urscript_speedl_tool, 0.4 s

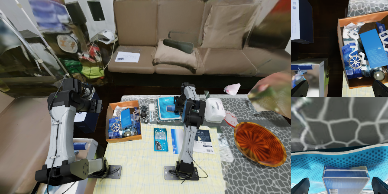R 225 796 542, -28 96 3, -9 1 -100, 88. L -311 530 369, 0 89 46, 100 1 -3, 92. Camera 838, -2 77 64, 100 3 0

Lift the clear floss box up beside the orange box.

speedl(in_tool([0.002, 0.002, 0.009, -0.02, 0.00, 0.01]), a=5) # right
rq_move(24) # right
speedl(in_tool([0.000, 0.000, 0.000, 0.00, 0.00, 0.00]), a=5) # left
rq_move(0) # left
